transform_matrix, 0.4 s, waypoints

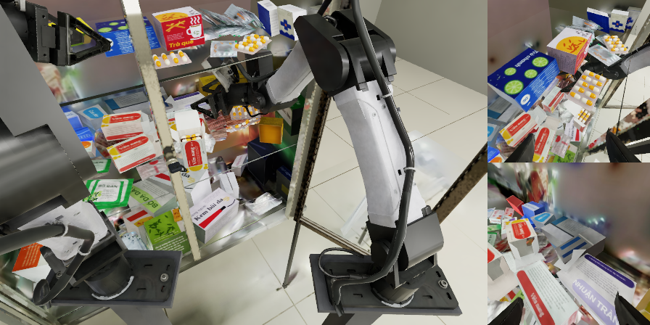R 465 136 95, 25 94 -22, 97 -25 3, 83. L 233 251 329, 74 -51 -43, -56 -83 3, 65. Camera -186 2 482, 72 2 -70, 2 -100 0
right matrix: 0.026 0.968 0.248 0.465 0.216 -0.248 0.944 0.136 0.976 0.029 -0.216 0.095; gripper: 0.083
left matrix: 0.372 -0.557 0.743 0.233 -0.220 -0.830 -0.512 0.251 0.902 0.027 -0.431 0.329; gripper: 0.065

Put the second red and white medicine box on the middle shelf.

right matrix: -0.030 0.997 0.075 0.440 0.266 -0.065 0.962 0.133 0.964 0.049 -0.263 0.076
left matrix: 0.370 -0.558 0.743 0.233 -0.219 -0.830 -0.513 0.251 0.903 0.027 -0.429 0.329
